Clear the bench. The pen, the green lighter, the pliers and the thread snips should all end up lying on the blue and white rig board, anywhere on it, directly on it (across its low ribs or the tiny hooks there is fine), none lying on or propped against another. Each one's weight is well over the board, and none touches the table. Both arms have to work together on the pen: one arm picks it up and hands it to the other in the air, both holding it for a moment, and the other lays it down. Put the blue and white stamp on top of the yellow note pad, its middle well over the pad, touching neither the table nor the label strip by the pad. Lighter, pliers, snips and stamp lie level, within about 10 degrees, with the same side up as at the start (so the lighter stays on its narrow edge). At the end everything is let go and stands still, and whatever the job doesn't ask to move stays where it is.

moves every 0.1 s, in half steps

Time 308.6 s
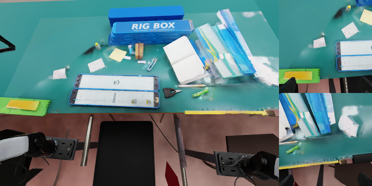C567 R618565298504588547600500491095 L394566318504588547600501491095

R483528505500484500493 L527514505
R467554512501466501493 L552528511500504500500
R453574517503446503490 L586548518501506499493
R441564526511430503493 L599554522504504499493
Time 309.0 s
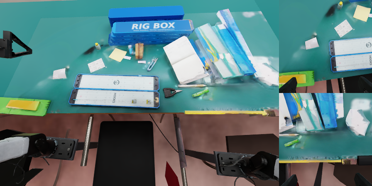C567 R615577298496591541600502504083 L405573319508590544599500484090

R440552533518420505491 L613556528508502500490
R440546533521414505494 L617556535511502497494
R441542531521412505492 L619558541514502497491
R443544530520412506495 L619562547513500496494
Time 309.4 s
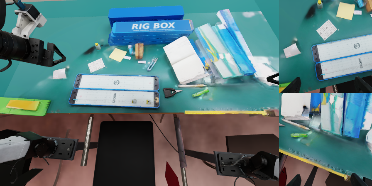C567 R608586300480590540593504537074 L424582321512589544597500475081

R444548528515412507492 L623566551511502497491
R446552524514412509494 L626566551511504497494
R444552520512412510492 L628566550513506496491
R442552514512412510495 L629564548513508496494
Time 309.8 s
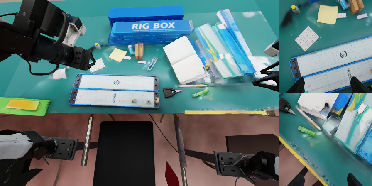C567 R601597305462588528567506574063 L448596327516588544594500467068

R439552511511412512492 L630566547511510495491
R439554509511412512495 L632566545511510495494
R439556506510412513492 L635560545513512493491
R438554507510414513494 L640552548514512492494
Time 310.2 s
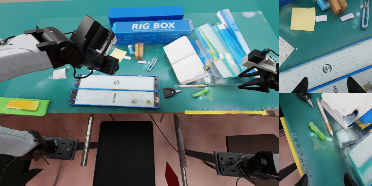C567 R594608307451587510531506595053 L469611330520588543591500458058

R433552508510414513490 L643542554516510490492
R429552507510416513493 L640540554514510492494
R425552503507424513491 L628538552513508493493
R424552498504434513494 L613536549511506495495
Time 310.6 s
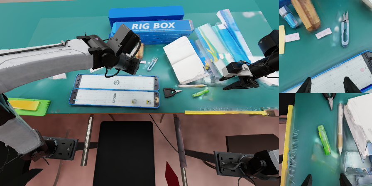C567 R584620309448585491490504599041 L492621337526586544587499451049

R429540496503456511500 L597528546509504497495
R438532499503476511500 L584524542507502499500
R458512499501490510500 L567520535
R473506492497498508500 L552520525
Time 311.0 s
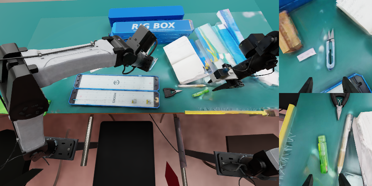C567 R577625311449585487476500597039 L506624344530583547586497449045

R482502490494500508500 L527518513
R483502485491500508500 L507514504500498506500
R485500484491500508500 L494512500498498507500
R483498483488500508500 L494510500500496506500
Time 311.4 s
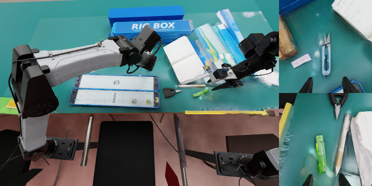C567 R577625311449585489475498597039 L509625345530583547586497448045

R483498483488500508500 L494510500500498506500
R485498481488500508500 L494508500
R485498481488500508500 L494508500
R485498481488500508500 L494508500
R483498483488500508500 L494508500
R483498483488500508500 L494508500
R485498481490500507500 L494508500
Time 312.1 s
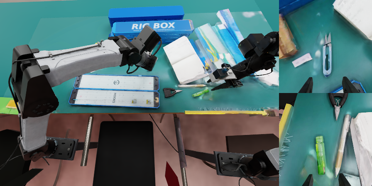C567 R576625311448585488475498597039 L509626345529583547586498449045

R488498481490500507500 L497508500
R488498481490500507500 L500506500
R488498481490500507500 L500506500
R489498483489500505500 L500506500
R489498483489500505500 L503504500
R489498483489500505500 L503504500
R489498483490500504500 L503504500
R489498483491500505500 L503504500
R489498483491500505500 L503504500
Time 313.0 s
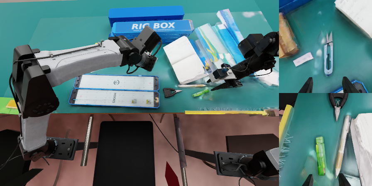C567 R576625311448585488475498597039 L508626345528584547586499449045

R489498483491500505500
R489498483491500505500
R489498483491500505500
R490498484490500504500
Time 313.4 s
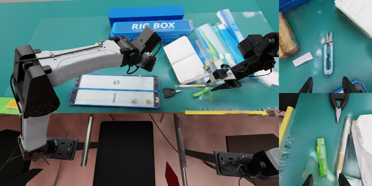C567 R575625310447584487475499597039 L508627345528584547586499449045

R495498489491500503500
R496498493
R499500496
hold
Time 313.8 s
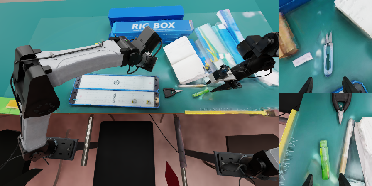C567 R575625309446583485475501597039 L508626345528584547586499449045

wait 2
R492516494499504501500 L507516507
R485534490 L514532517
R478548488500506500500 L518546522
R475548497504506499500 L519552526
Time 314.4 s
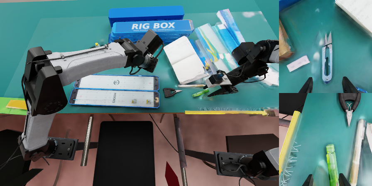C567 R572630305446582482476506597039 L510632347527585546586500449045

R477542508508506500500 L518542527
R477538514511506500500 L518530530
R481534515510506499500 L515520527503500494500
R486540503506502494500 L514516526503502494500
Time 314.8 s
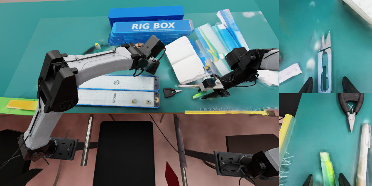C567 R568636304444581484478504597039 L513639349526585545586500449045

R493534507504502496500 L509518521503502494500
R500530514506502494500 L505522520
R503528514506502494500 L502524517
R504528513506502494500 L498532513
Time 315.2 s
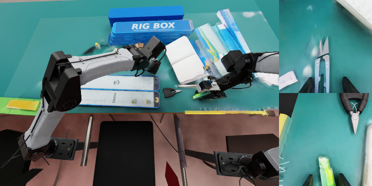C567 R566638304444581484478504598039 L515640350528583547586500449045

R504526510506502494500 L496532510
R505526509506502494500 L491532505
R507526507504500493500 L487534501
R511526506503500492500 L487532501494502503500
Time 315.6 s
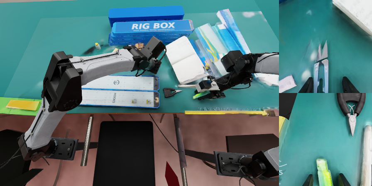C567 R566638305442580486479502598039 L516640351530582549586499449045

R511526506504500490500 L486534500496502504500
R511526506504500490500 L486534500494502506500
R511526506504500490500 L486534500493502504500
R511526506504500490500 L484532498493500504500
R511526506504500490500 L484534498493500504500
R511526506504498490500 L484534498493500504500
R513526505504498490500 L484534498493500504500
R513526505504498490500 L484534498493500504500
R511526506504498490500 L484534498493500504500
R511526506503500489461 L484532498493500504460
R513526505503498489461 L484532498494502506460
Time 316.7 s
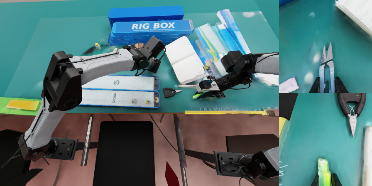C567 R565638304442580485479503598020 L516640353530582550586499450022

R513526507504498490480 L489530491493502504477
R513526507506498489480 L489532488493502507481
R514526509506498489480 L489532488493502507481
R513526507506498489490 L489532488493502507481
R513486507506498489490 L483486485493502507490
R514446509506498489490 L479442481493502507490
R511402509506498489490 L469398474496506507490
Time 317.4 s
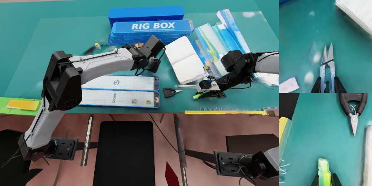C567 R566636304443581484479505598020 L515640352529583548586499449021

R504364513507498493490 L463354469496510504490
R460368516509500495490 L424344462500524500490
R419394514503500494490 L393342458506536494490
R379446513497500494490 L362378454509548492490
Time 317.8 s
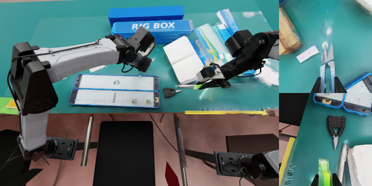C567 R557618308444582486476500597020 L499629344527588538581500441021

R364478522497504494490 L365408463512558486490
R361502536497510494490 L375438465513570482490
R359512552500514494490 L382452461513578482490
R354510565506514497490 L386452459517582481490
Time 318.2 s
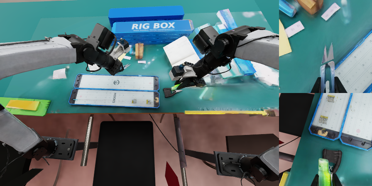C567 R536618308447582480473506596020 L474628338535590527567496426021

R350502569510514499490 L386448456519584479490
R350500569511514500490 L391450452520580481490
R350502566511514500490 L392456448519578482490
R357506562508512500490 L415486446516568485490
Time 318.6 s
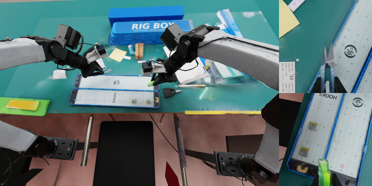C567 R507620315447583481474505596020 L448628333548587515539495408021

R364512558508512500490 L435512449513560488490
R400536546507512499490 L471530458512546489490
R434560535504510496490 L496536473512534489490
R471568528504510496490 L512534486510522488490
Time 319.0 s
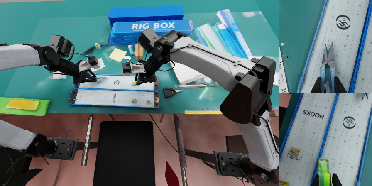C567 R492626318447583482476506597020 L440635327551586507522494403021

R482564534508508500490 L516526496512514489490
R489546532513506502490 L515508507512508489490
R488536534515506505490 L514508509512506492490
R489532532515504505490 L511506512511506495490
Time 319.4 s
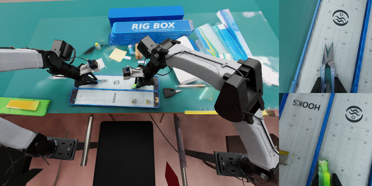C567 R491636319448583481478508597020 L440639326554584505519493402021

R489530529513504505490 L512506510511506497490
R489522529514504503490 L511506509510506499490
R491522528513504502490 L510506507510504499490
R494522525513504502490 L510506507510504499490
